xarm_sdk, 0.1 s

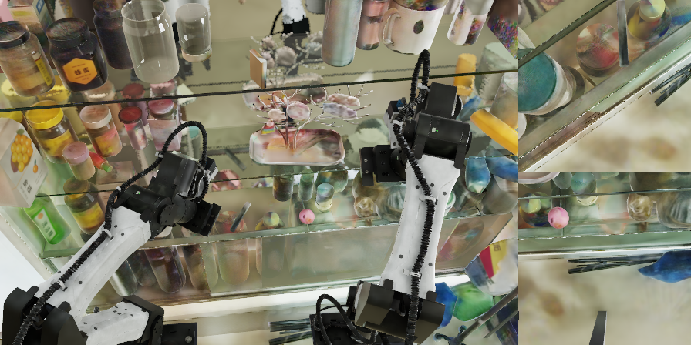R 194 -273 404, 48 1 -88, -1 -100 -2, 94. L 233 106 257, 52 -25 -82, -53 -85 -7, 80. Camera -311 6 1058, 62 -4 -78, -7 -100 -1
right.set_servo_cartesian([193.9, -273.3, 404.1, -178.6, -28.6, -1.2])
right.set_gripper_position(850)
left.set_servo_cartesian([233.4, 106.2, 257.3, -175.1, -34.8, -34.8])
left.set_gripper_position(721)

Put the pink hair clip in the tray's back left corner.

left.set_servo_cartesian([246.3, 72.4, 245.9, -173.2, -39.8, -39.5])
left.set_gripper_position(700)
